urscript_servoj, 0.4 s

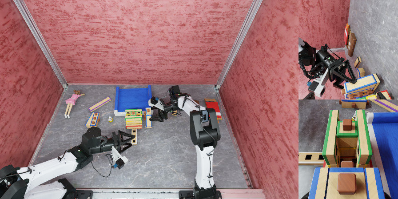R joints 12 124 92 -41 -58 -70, 416 -74 105, -2 86 -50, 100 3 1, 73. L joints -37 67 24 25 33 97, 216 25 165, 31 -91 -28, -13 25 -96, 68. Camera -126 -62 893, 64 0 -77, 0 -100 0
servoj([0.2026, 2.1560, 1.6084, -0.7233, -1.0154, -1.2303]) # right
rq_move(61) # right
servoj([-0.6498, 1.1707, 0.4142, 0.4344, 0.5724, 1.7000]) # left
rq_move(75) # left

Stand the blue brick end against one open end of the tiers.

servoj([0.2063, 2.1582, 1.6182, -0.7247, -1.0196, -1.2211]) # right
rq_move(168) # right
rq_move(72) # left
